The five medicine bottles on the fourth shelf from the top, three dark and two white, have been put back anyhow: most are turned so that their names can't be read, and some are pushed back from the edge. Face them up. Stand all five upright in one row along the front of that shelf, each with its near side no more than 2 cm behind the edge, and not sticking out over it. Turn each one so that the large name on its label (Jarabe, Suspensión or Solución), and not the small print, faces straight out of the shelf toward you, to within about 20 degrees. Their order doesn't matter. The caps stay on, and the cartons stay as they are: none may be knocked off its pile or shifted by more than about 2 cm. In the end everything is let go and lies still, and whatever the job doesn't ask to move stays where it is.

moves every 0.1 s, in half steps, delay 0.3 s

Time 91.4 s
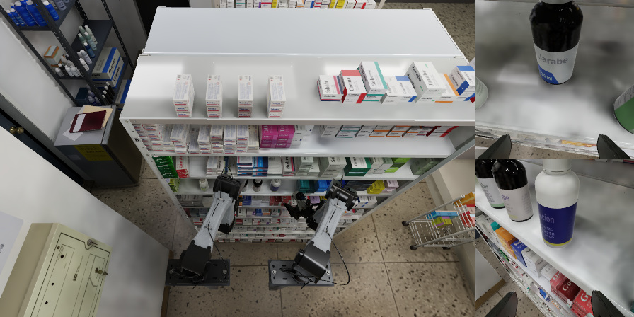C560 R568799366439536571576500565063 L488800375490553584599501512074

L493500580514508505500
L492500578514508505500
L492500562512506503500
L491500548510504501500
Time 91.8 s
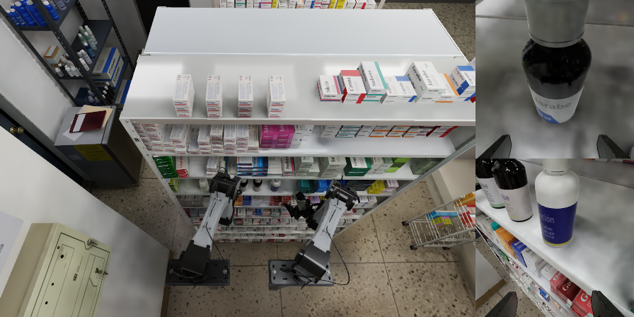C560 R568799366439536571576500565063 L486801388488546588599501513074

L495502526506504500500
L497504510
L498504502
hold
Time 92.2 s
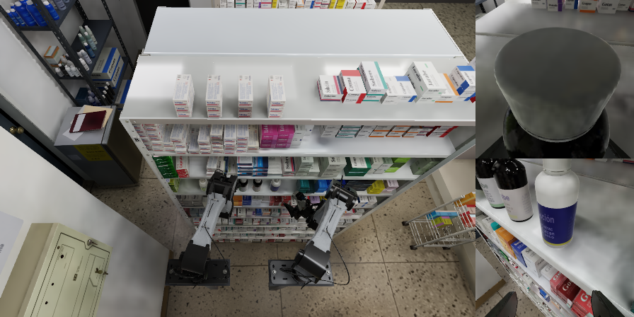C560 R568799366439536571576500565064 L485800398488539591599500513074

hold
L500500504
L500500504500504502467
L500498502500504500467
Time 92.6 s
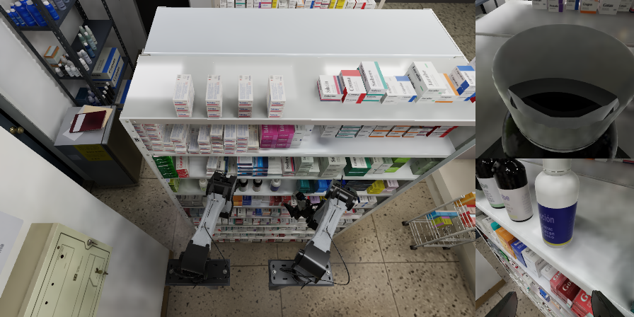C560 R568799366439536571576500565064 L485801399488539591599500513074

L506474494506496500484
L513452487512486499494
L503472446506480500494
L494490422502476500494
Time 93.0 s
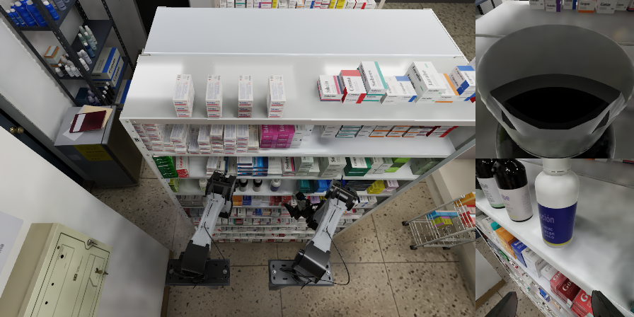C560 R568799366439536571576500565064 L485801399490539591599500511047

L498492432502480500504
L497492446502484498500
L502496472502488498500
L507500490502492498500
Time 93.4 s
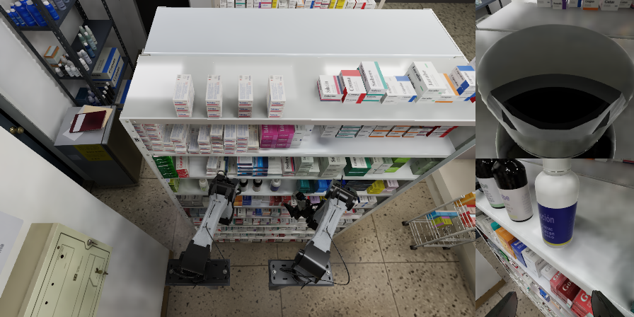C560 R568799366439536571576500565064 L485801390484539591599502516047

L506496498502494498500
L508492502504494498500
L510488505504496498530
L512484507504496496530
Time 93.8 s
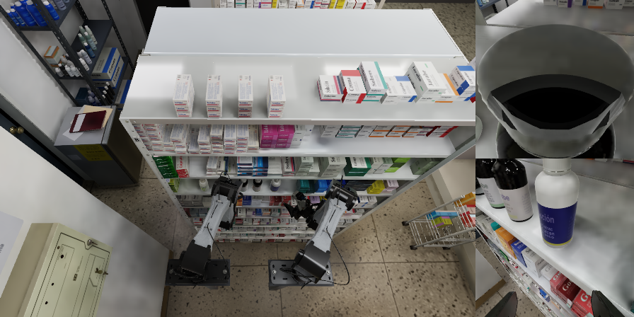C560 R568799366439536571576500565064 L485801386482539590598502519047

L514476499502496496517
L519466491500494494500
L518468461492494494500
L521464447490492491500
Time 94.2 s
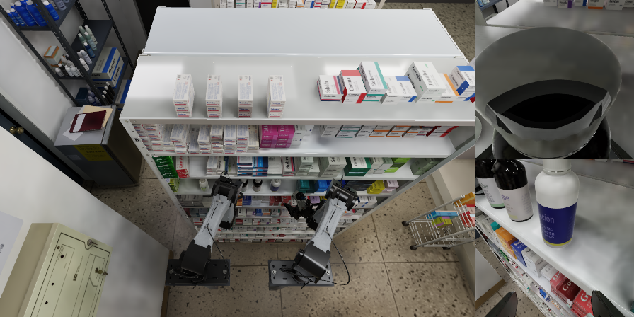C560 R568799366439536571576500565064 L485801386482539590598502519076

L521464441490490491500
L520468437490490491500
L517470451494492492500
L516468469496492494500
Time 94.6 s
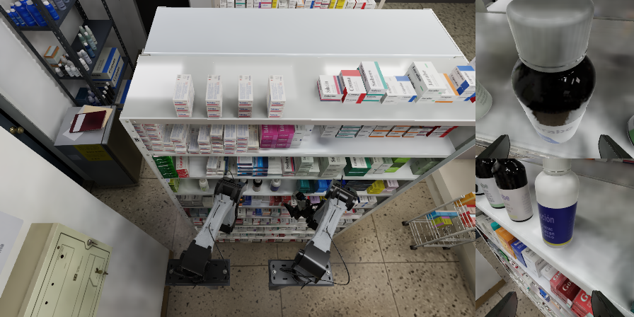C560 R568799366439536571576500565064 L487801376482546587598503519076

L518464493502494494500
L523456511506496494500
L511476511506498496500
L496498500500498498500
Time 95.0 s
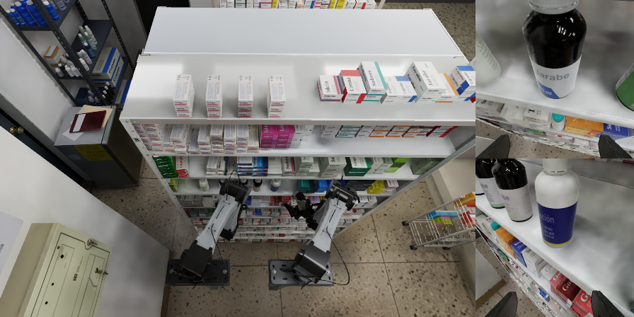C560 R568799366439536571576500565064 L489801366483554583598503519076

L494502498
L498500494
L496500496
L496500496
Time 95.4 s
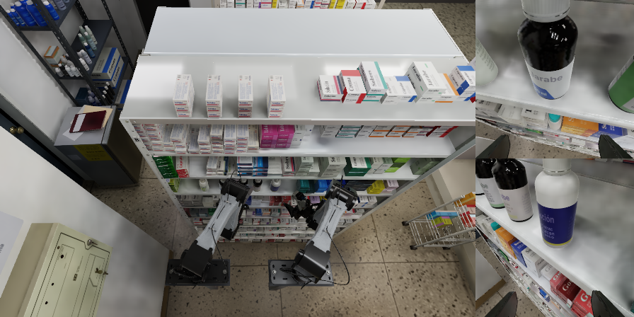C560 R568799366439536571576500565064 L490800367484553583598501518076

L496500496
L494500496
L496500496
L496500496
L496500496
L496500496
L496498496
L496498498
hold
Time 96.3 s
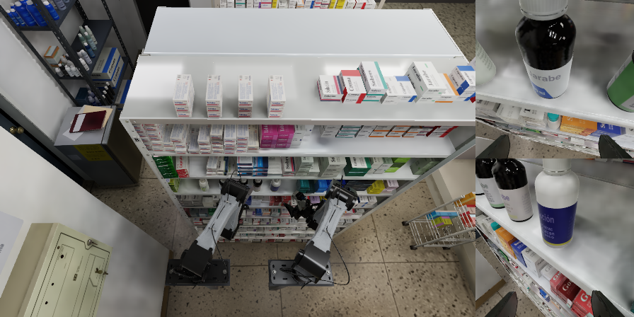C560 R568799366439536571576500565064 L490800367485554583598501518076

hold
hold
hold
hold
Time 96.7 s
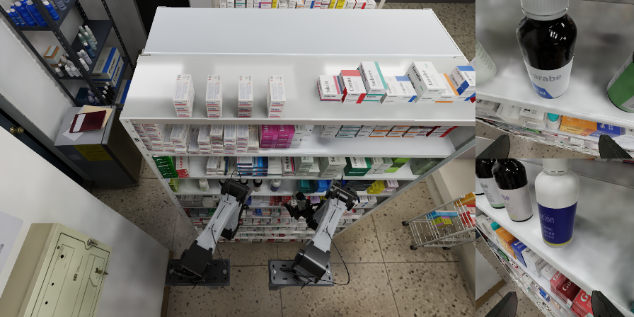C560 R568799366439536571576500565064 L490800367484554583598500518076

hold
hold
hold
hold
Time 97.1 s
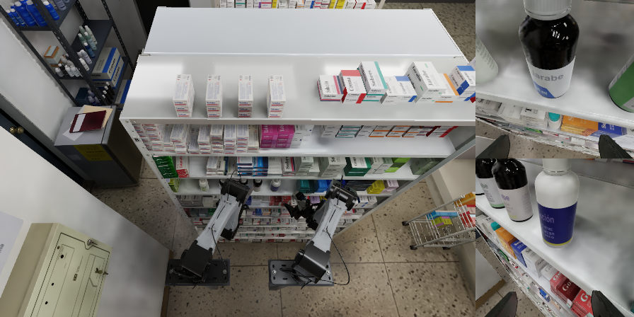C560 R568799366439536571576500565064 L490800366484554583598501519076

hold
hold
hold
hold
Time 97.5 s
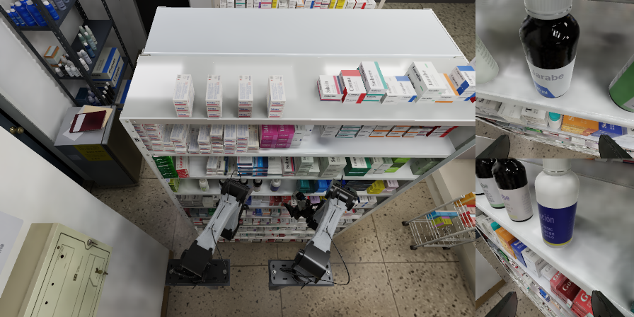C560 R568799366439536571576500565064 L490800366484554583598501519076

done
